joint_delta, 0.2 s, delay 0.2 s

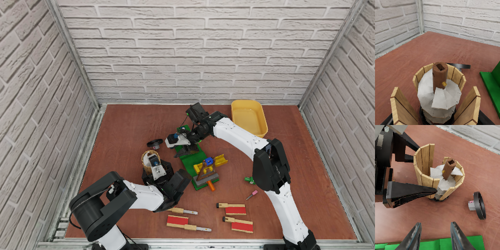R joints 38 135 121 -51 -42 -69, 357 119 135, -18 72 -67, 91 38 16, 40. L joints -47 92 29 12 -70 -50, 306 208 99, 83 48 -28, 50 -86 1, 71. Camera -131 70 901, 63 0 -77, 0 -100 0

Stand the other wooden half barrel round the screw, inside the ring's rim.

R500500500499500500502 L519518496555528542459
